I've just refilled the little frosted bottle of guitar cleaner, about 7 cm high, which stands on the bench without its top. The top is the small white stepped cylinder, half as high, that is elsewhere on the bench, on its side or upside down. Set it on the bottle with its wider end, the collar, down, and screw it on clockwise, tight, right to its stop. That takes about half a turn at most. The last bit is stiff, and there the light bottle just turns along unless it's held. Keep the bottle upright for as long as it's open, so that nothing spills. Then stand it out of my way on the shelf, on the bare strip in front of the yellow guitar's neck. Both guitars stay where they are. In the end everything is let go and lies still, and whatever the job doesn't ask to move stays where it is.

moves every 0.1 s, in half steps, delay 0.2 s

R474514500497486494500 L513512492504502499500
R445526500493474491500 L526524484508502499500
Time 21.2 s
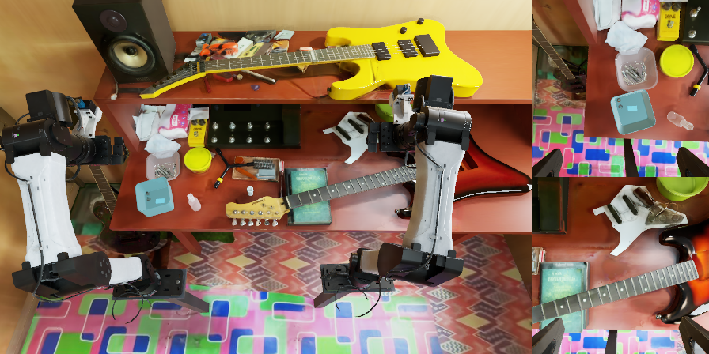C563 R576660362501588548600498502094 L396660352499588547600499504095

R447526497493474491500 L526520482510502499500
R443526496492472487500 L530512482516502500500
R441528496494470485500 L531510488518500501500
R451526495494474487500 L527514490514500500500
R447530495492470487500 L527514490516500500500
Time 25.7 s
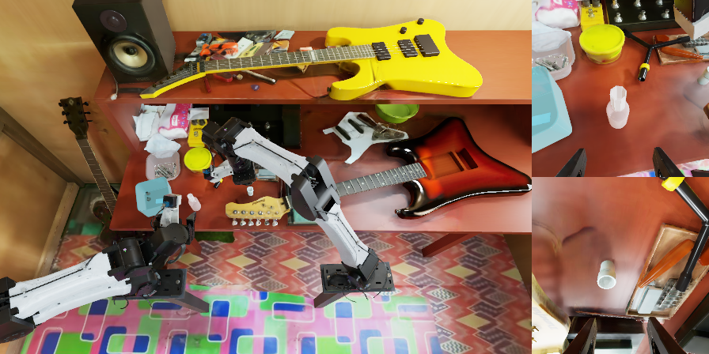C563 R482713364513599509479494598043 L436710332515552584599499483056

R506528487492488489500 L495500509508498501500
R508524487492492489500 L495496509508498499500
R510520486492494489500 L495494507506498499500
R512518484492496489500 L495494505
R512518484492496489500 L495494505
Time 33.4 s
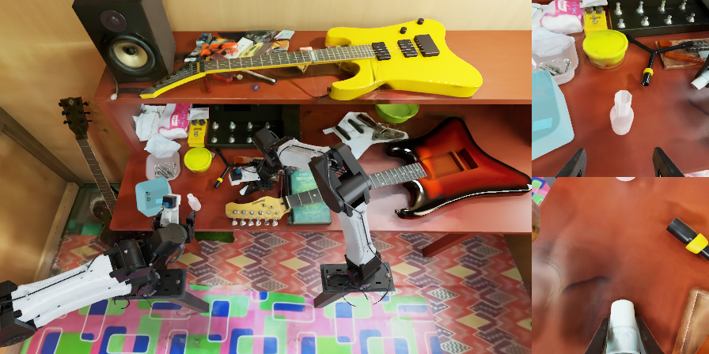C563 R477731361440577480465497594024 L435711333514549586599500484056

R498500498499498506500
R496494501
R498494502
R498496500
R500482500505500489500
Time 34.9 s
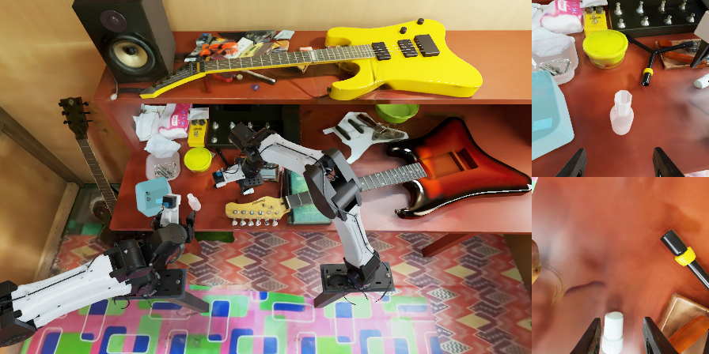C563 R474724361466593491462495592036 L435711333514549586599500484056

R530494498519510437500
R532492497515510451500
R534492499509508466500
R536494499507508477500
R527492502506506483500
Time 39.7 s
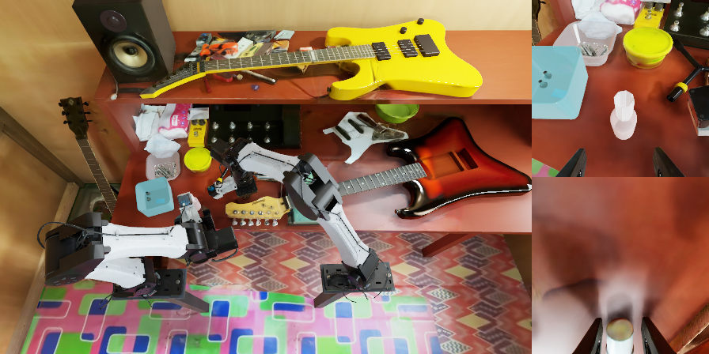C563 R479734361501600503466498594032 L439715337470548582594502533056

R505498495500500498494 L514512528501506496500
R505498495500500498494 L512514527499506496500
R504498497500500498494 L504518528
R504498497500500498494 L506516525
R504498499500500498494 L511514523499504494500
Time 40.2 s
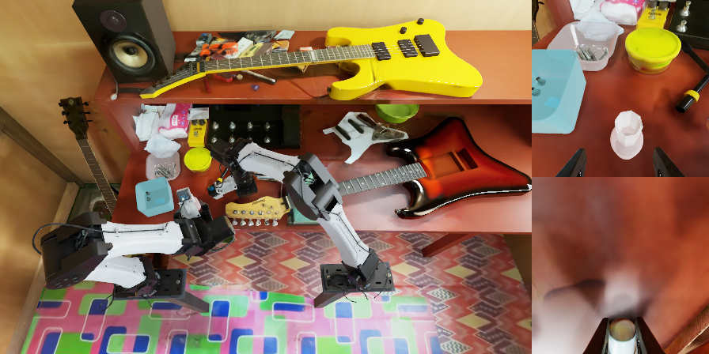C563 R479734361500600502466498594021 L437718342469547583594503533056

R504498499500500498495 L513516520497504494500
R504498499500500498495 L511520519497504494500
R504498499500500498507 L509522519495504495500
L510520515495504495500
L512514512495504495500
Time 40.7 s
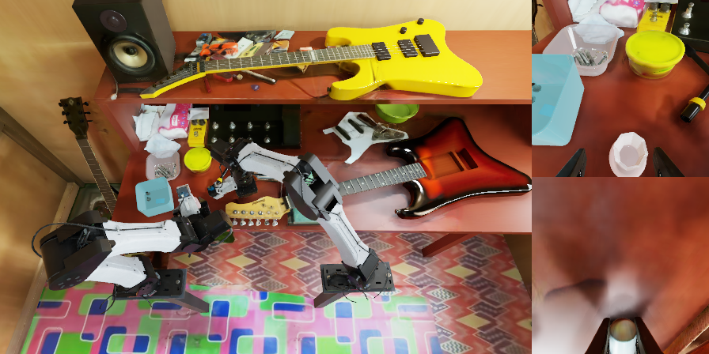C563 R479734361500600502466498594021 L436720345470546583594502533056

L515512508495504495500
L511512505495502495500
L511512505495502495500
L509512505495502495500
L508510503
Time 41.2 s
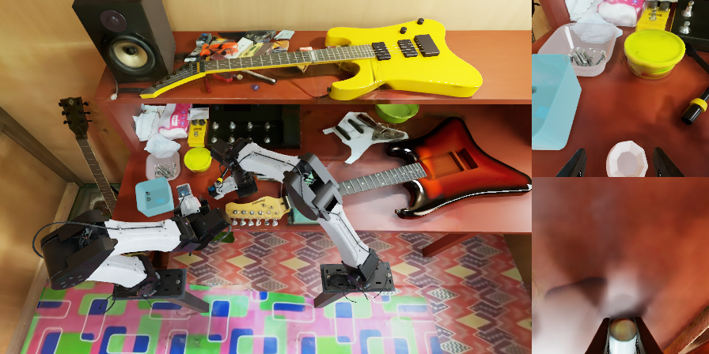C563 R479734361501600502466499594021 L436720346470547583595502532056

L506506501
L504504501
hold
hold
R496498501
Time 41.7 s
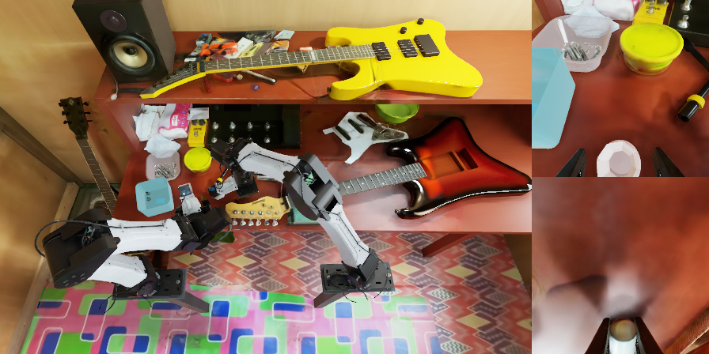C563 R480734360502600502466499594021 L437722347472549583595500532056

R496498501
hold
R496498501 L498498500500500502460
R496498501 L498498500500500502460
L498498500500500502462
L500498500500498502471
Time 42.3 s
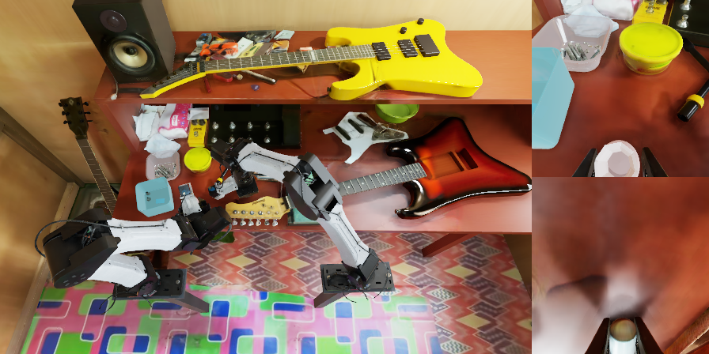C563 R480734360502600502466499594021 L437722347472549583595500531033

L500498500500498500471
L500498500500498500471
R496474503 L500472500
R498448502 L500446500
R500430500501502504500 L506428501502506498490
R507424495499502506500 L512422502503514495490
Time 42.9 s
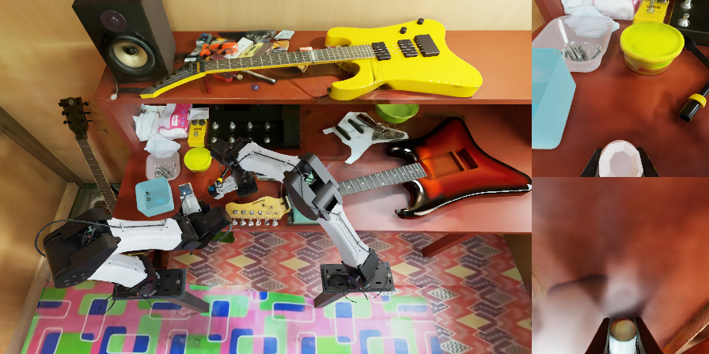C563 R479732361502600502466499594021 L437721347471550582595503531029

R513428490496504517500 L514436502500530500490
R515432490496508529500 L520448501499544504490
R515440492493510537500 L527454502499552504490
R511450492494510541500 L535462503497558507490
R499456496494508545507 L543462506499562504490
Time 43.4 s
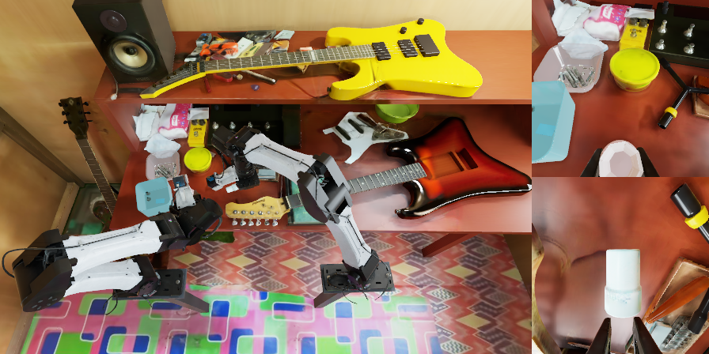C563 R481718360492600503469495595019 L438708347483548586598499520029

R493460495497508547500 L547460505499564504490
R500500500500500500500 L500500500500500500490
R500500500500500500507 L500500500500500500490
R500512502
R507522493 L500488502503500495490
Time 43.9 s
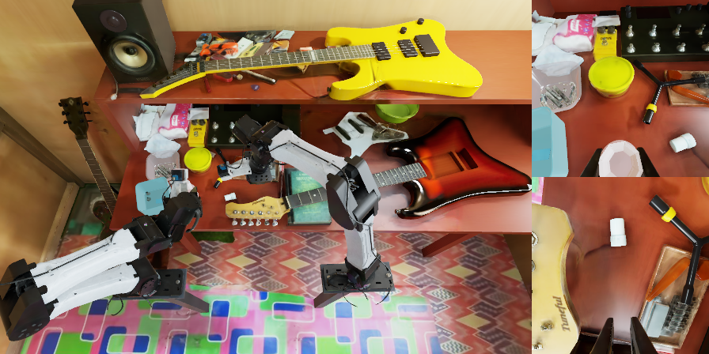C563 R484709360474597503476490597015 L440703348501551586600502498029

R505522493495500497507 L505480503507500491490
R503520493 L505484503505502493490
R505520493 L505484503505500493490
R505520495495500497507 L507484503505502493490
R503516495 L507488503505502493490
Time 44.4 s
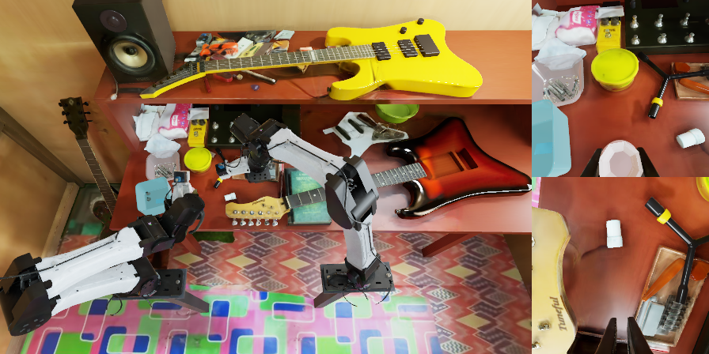C563 R484708361475597503476490596010 L439705347499552585600504499029

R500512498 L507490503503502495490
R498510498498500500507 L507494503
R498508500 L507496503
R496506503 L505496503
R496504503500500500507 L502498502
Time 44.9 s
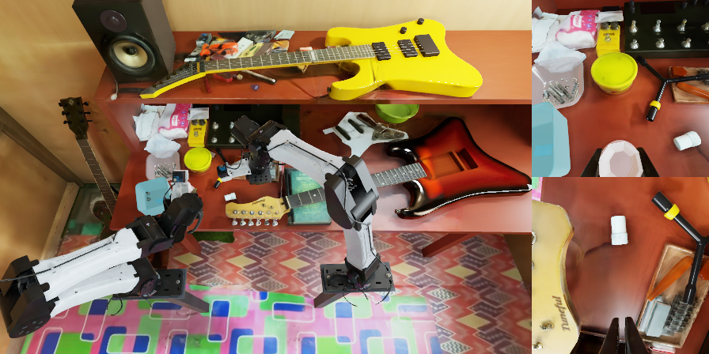C563 R485710360476597502475492597006 L439703347500551586600502499029

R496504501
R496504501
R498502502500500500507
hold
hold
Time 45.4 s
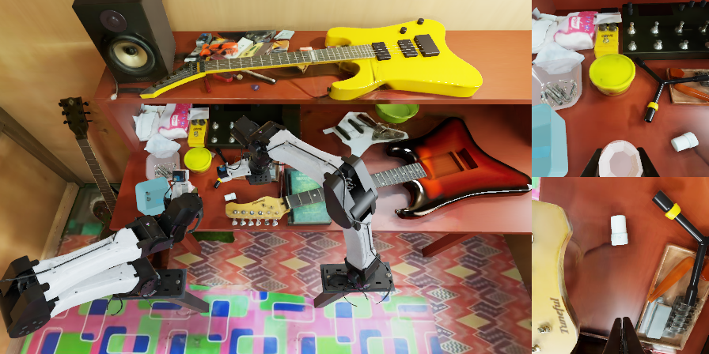C563 R484711360477597502475492597002 L440703348501551586600502498029

R498496500500500502507
hold
R494498501499498496514 L493492495500514500490
R490500499499498490511 L484484490500528500490
R484504500498498484516 L477480483500542500490
R483508492497496480509 L482488476497552505490
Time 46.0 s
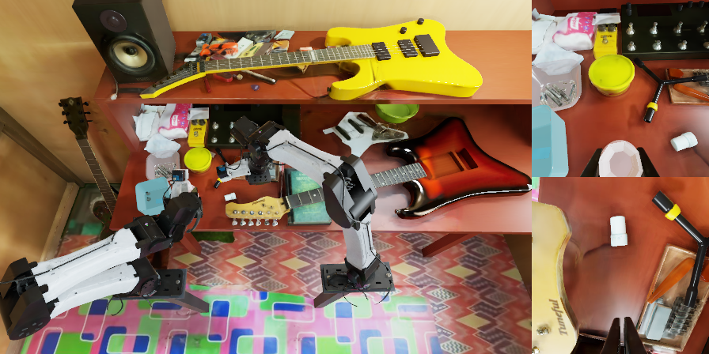C563 R484711360476597502475492597009 L439702348503550587600500496029

R482514486497498478509 L492500471492560511490
R480516485499498476500 L499508466488564514490
R476520485499500476506 L505512463486568514490
R472522486498500474505 L510502460489572510490
R471524484498500474507 L518486459494576503490
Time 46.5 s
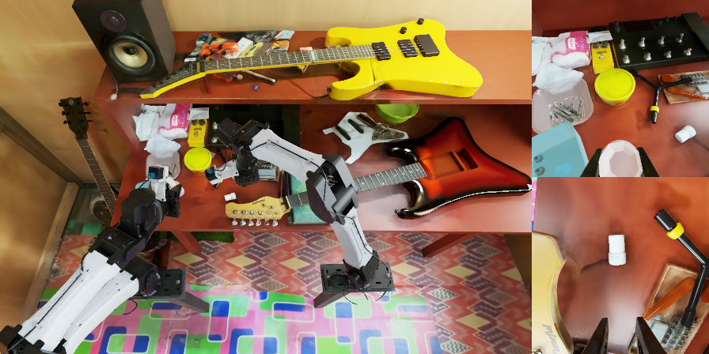C563 R476714360484599499471496596025 L429695347521547586597499477029

R475524483498500474505 L525470460498578500490
R494516485497502478500 L537474464500566498490
R500512486497502478500 L539478464499566496490
R503510490499502478500 L535480463499562494490
R499508492499500480500 L518476469501550494490
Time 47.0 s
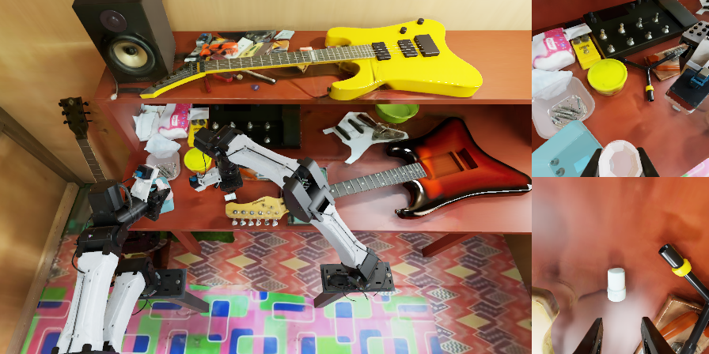C563 R467719358493600498469500595032 L424693344541552575587502451029

R502514486499500482500 L520476471501550494490
R508514483498500484500 L524478468503550492490
R508512487498502486500 L522478471501546492490
R507506493501502490500 L522480473503536492490
R505508493501502492500 L527480474503528490490
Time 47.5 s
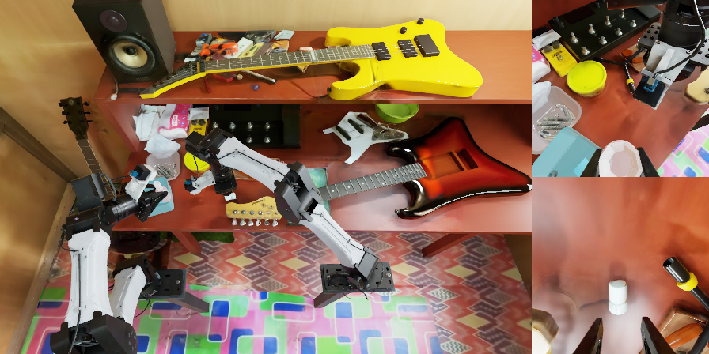C563 R464721357498600497469502595032 L422691342556554562573502432029

R505512491501500492500 L525482476503518490490
R503514492501500492500 L521480481500512488490
R503514493501500492500 L518482485500510488490
R505512495501500492500 L516482488500508488490
R506506499503500493500 L517484490498506488490
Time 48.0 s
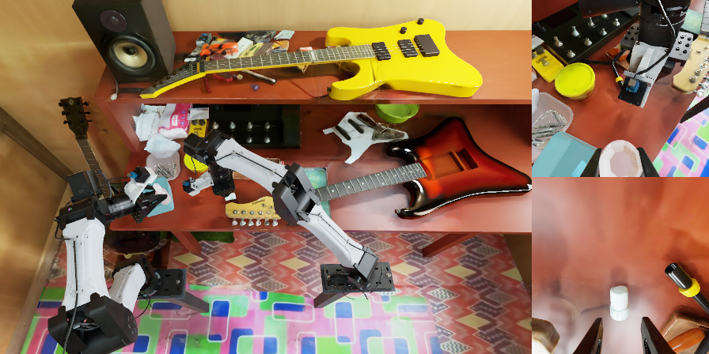C563 R463722356499600497469503595033 L423691340562555556565502424029

R506500499503500493500 L517484492498506488490
R506498499503500493500 L515486494499504490490
R506498499503500493500 L511490494499504492490
R510502497501500494500 L507496495
R510504497
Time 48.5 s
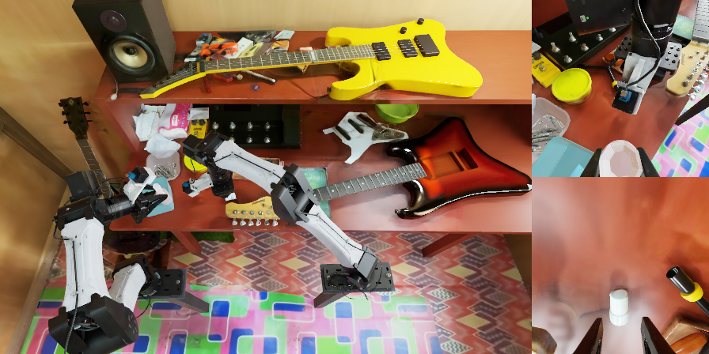C563 R462723356500600497469503595033 L424689339565552555564501423029

R508504499
R508504499
R504502499
hold
hold
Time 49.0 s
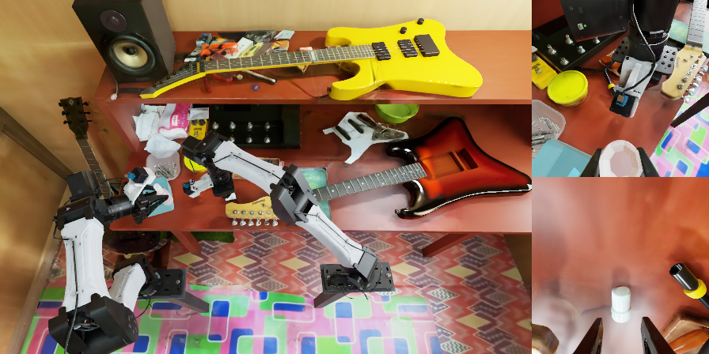C563 R463723356502600498469503595033 L425689338567551554563499422029

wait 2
R502512500
R504524499
R504532499500498502500
R495522507503496508500
R486500512508498511500
R484488512508498513500
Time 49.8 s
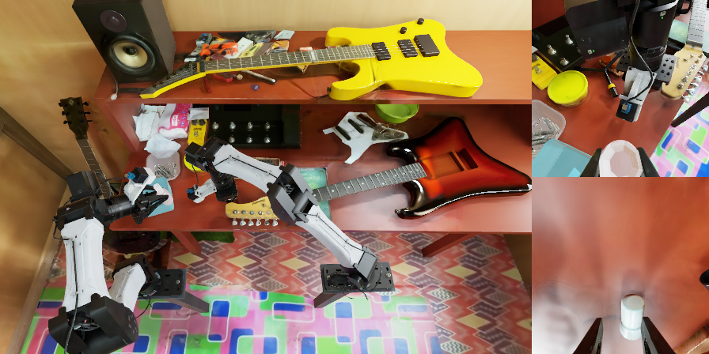C563 R466730354508600494469508595033 L425689338567551554563499422029

R483486510508498513500
R487484510506498511500
R487486510506498511500
R487490510506498511500
R487492510506498511500
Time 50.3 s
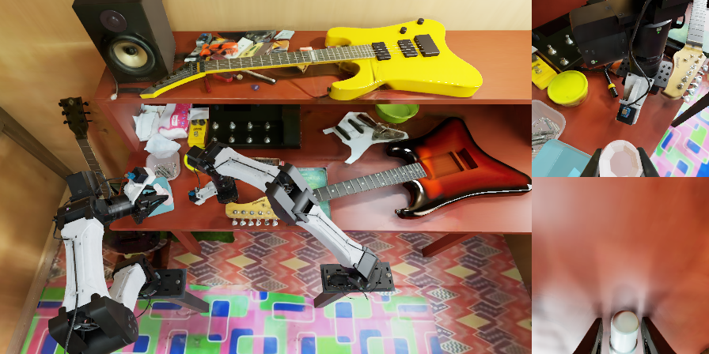C563 R466733354507600495469507595033 L425689338567551554563499422029

R487496510505498509500
R487502510505498509500
R487502508505498509500
R487502508505498509500
R487502510503498508495
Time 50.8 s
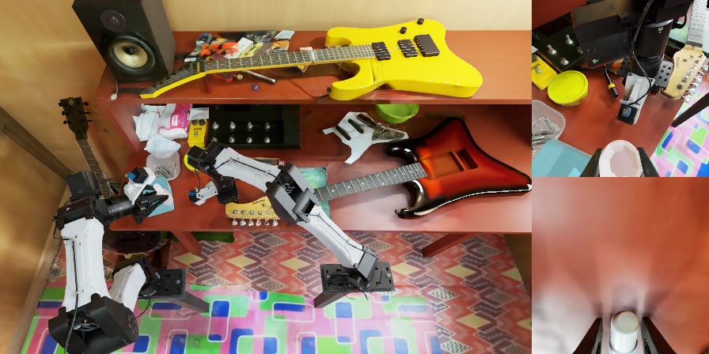C563 R466733354506600496469506595033 L425689338567551554563499422029

R487502510503498508495
R489500510503498508494
R491500505503498506494
R492500503501498504494
R494500501501498504494
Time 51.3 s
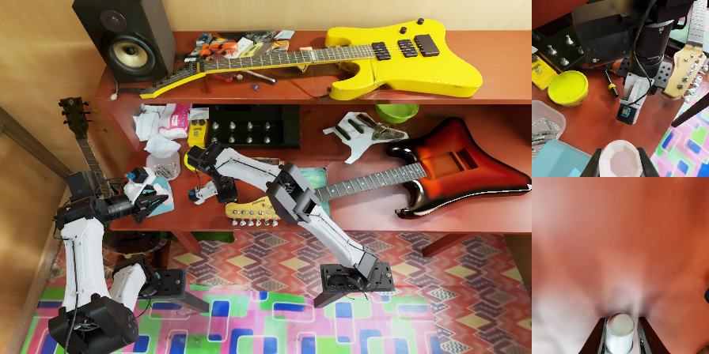C563 R465734355504600497469504595026 L425689338567551554563500422029

R496500501501498504494
R496500501498498502494
R496500499498498502495
R496500499498500502495
R496500499498500502507
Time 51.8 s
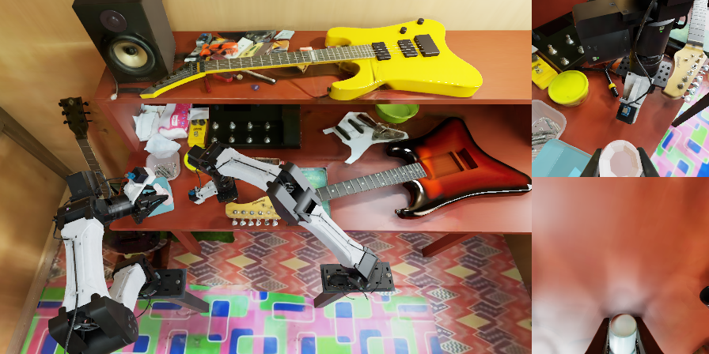C563 R465734355503600498468503595021 L425689338567551554563500422029

R496500499
R496500499
R496500499
R496500499
R496500499
R496500501
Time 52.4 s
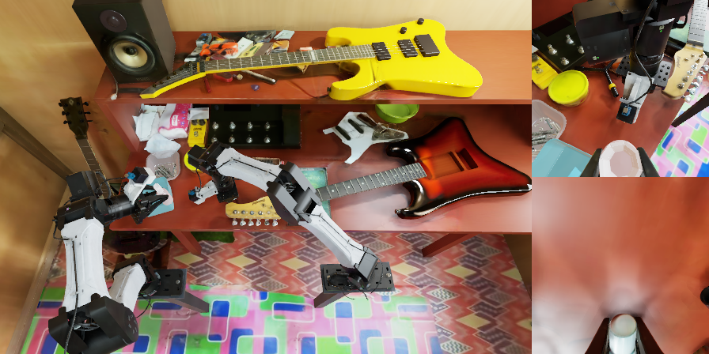C563 R465734355503600498468503595021 L425689338567551554563500422029

hold
hold
hold
hold
hold
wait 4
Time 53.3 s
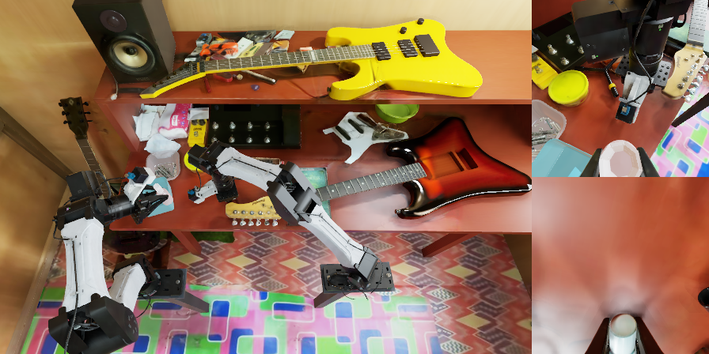C563 R465734355502600497468504595021 L425689338567551554563500422029

hold
R502478502 L504500501500508500490
R505456503 L510502501500516500490
R511436505 L514500500500522500490
R526426498499500492500 L520496497500526498490
R539426492496504503500 L527492494502528498490
R551430487494506515500 L533492493501528496490
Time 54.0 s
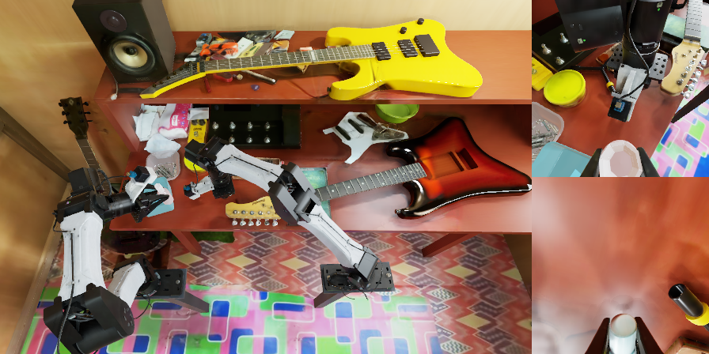C563 R461728357497600499468500595021 L425690339569553549558499419029

R557426486494510529500 L548492493503530495490
R541396502503512546500 L558494496503528493490
R520380515508514559500 L566494499501528492490
R514386512509512561500 L567496505501524492490
R517404504506512560500 L568502507497520492490
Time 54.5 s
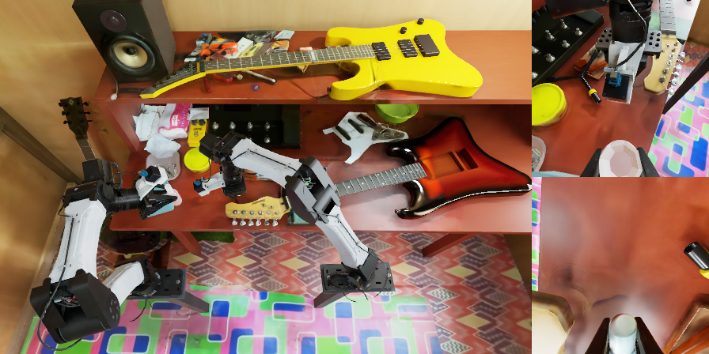C563 R470720354486599494473503596021 L432691339576554535542500409029

R520414499504512556500 L568504508497520494490
R527420494504512556500 L568508508495518495490
R531420492504512558500 L564514511493516497490
R536422487506514560500 L564514511496516499490
R538422484506514560500 L564514513496516499490
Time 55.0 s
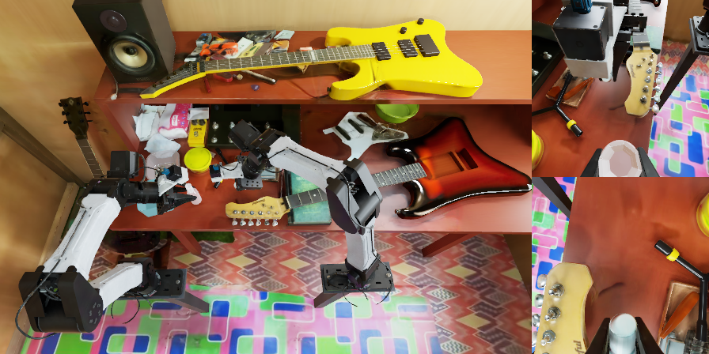C563 R475707354455589496482495598021 L447691339583552520523501403029

R538424484506514560500 L564512513498518498490
R536424485505514562500 L565508517500518500490
R538426484505514560500 L565500519502518500490
R540428482505512560500 L568494521504518497490
R540426482506512560500 L567496519504518497490
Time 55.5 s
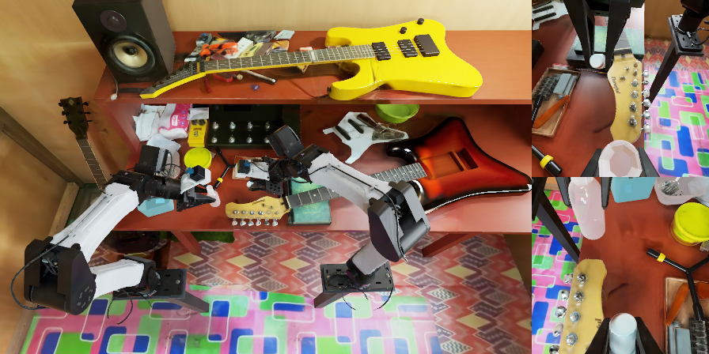C563 R486698350426567503496491600021 L461695340585552504506497400029

R542426482506512560500 L569500516502520498490
R544426480506512560500 L569502514502520498490
R542428480506510558500 L565500515502518498490
R528438486506508544500 L546498512502512498490
R520440487506506542500 L538496511502510498490
